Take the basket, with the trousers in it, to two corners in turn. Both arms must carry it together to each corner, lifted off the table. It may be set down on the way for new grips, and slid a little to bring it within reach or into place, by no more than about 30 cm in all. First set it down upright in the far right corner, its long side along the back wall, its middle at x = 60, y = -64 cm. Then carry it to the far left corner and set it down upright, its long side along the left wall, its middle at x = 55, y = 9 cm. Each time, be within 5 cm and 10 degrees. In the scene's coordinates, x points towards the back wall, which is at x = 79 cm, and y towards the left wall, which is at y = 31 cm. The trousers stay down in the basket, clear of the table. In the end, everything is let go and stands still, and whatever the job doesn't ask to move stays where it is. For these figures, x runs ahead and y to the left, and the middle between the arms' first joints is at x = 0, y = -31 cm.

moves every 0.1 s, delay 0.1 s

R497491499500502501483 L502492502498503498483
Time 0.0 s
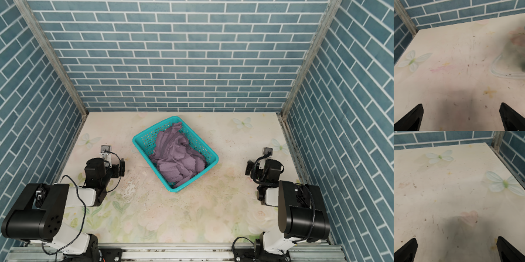C550 R575708374514549586599501483096 L404705379491544589599516503096

R493483498499504501483 L503485504497505497483
R485467496499508503474 L507471510495510493474
R478453496501511504482 L510460515494514491482
R469447493500516505479 L516460519490519488480
R464452486497521507488 L523467519485523486489
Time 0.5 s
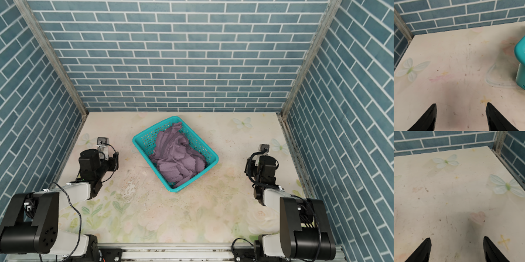C550 R567698373515549586598504481061 L405694384499546589599510495060

R458464479494524507494 L529479520481526485494
R459473474492527507500 L533489520479527484500
R460481471492529506500 L535501520478528483500
R461485470494531505500 L535505519478527482500
R461493470494532504500 L535505519480527482500
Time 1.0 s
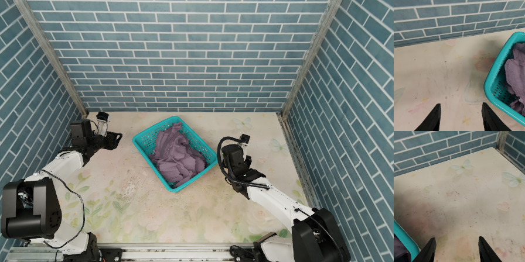C550 R540682369522554581593513466052 L413681398531557576594491468052

R461496469495532503500 L535503520481528482500
R464498470497532503500 L535505517481528481500
R468499471499531502500 L534508514481529480500
R479501474500528501500 L530511504482526481500
R489502477500526500500 L527512497483524482500
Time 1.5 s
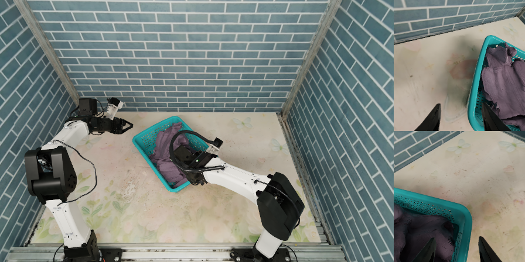C550 R512684362539564566577517438052 L425682413564561547574464443052

R500500482501521499500 L521510489485520485500
R505497487501516498500 L517506488488516487500
R508495490501511497500 L512503486491511490500
R508494493500506496500 L508501487493507492500
R507494494500503496500 L506500490496504494500
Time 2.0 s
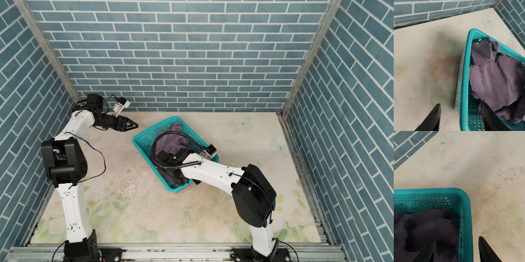C550 R509685358549565558563520425052 L430685412577558528560450438052

R506495495499501495500 L504500494497503495500
R505495496499501495500 L503501496498502496500
R505495496499500495500 L503501496498502496500
R504496497499500496500 L502501497498502496500
R504497498500500497500 L501501499499501497500
